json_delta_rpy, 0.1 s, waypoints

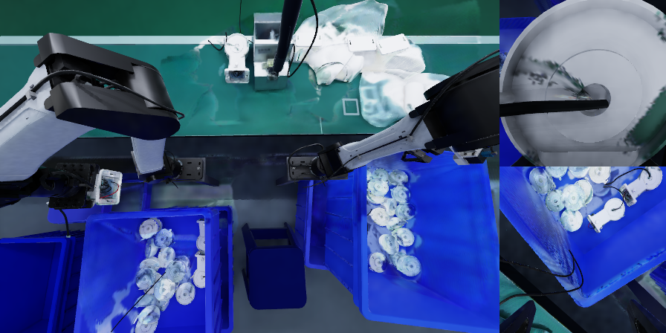R 53 -550 451, -16 -17 -97, -74 68 0, 90. L -63 430 494, -2 25 -97, 100 1 -2, 65. Camera -90 -5 961, 17 -1 -98, -1 -100 1

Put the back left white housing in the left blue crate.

{"right": {"position": {"x": 33.9, "y": 29.7, "z": 23.1}, "rotation": {"roll": 0.8, "pitch": -1.1, "yaw": 2.6}}, "left": {"position": {"x": -33.3, "y": -15.4, "z": -11.7}, "rotation": {"roll": -0.6, "pitch": -1.5, "yaw": 9.0}, "grip": 0.24}}
